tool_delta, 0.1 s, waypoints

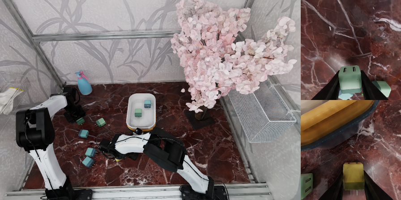R -95 852 351, 29 84 46, 85 -1 -52, 42. L -447 827 524, -10 99 14, 77 -1 64, 43. Camera 873, -1 78 63, 100 2 0

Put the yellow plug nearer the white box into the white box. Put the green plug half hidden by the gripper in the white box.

R500500500500500501458 L499497455502500500457
